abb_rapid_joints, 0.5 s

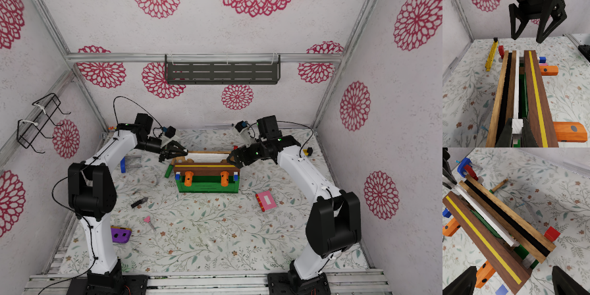R joints 15 97 84 -41 -28 -12, 396 -113 217, 39 60 -70, 65 -72 -25, 83. L joints -7 122 105 -58 68 75, 420 89 209, -2 -93 -36, -100 4 -3, 10. Camera -117 -51 881, 64 0 -77, -1 -100 -1
T_ROB_R: MoveAbsJ [15.0,96.6,83.9,-40.6,-28.3,-11.5], vmax, fine, tool0;
T_ROB_R: g_MoveTo 83.1;
T_ROB_L: MoveAbsJ [-7.2,121.7,104.6,-57.6,68.3,74.7], vmax, fine, tool0;
T_ROB_L: g_MoveTo 9.8;

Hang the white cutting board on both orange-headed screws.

T_ROB_L: MoveAbsJ [-7.1,124.0,102.8,-55.3,68.9,74.6], vmax, fine, tool0;
T_ROB_L: g_MoveTo 0.0;
